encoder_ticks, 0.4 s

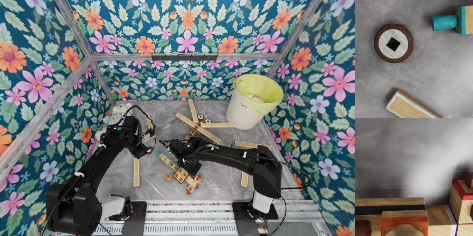R joints 60 109 85 -66 -1 100, 171 1 83, -4 -1 -100, -64 -77 3, 36. L joints -8 78 60 -59 7 38, 264 251 134, 20 -14 -97, -72 -69 -5, 59. Camera -46 62 799, 62 0 -78, 0 -100 0
2735,3288,3012,1300,2034,3190,36,1961,2930,2731,1373,2130,2480,59

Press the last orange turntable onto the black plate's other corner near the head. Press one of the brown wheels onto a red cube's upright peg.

2628,3126,3012,1144,2032,3098,35,1786,2892,2675,1345,2177,2679,59
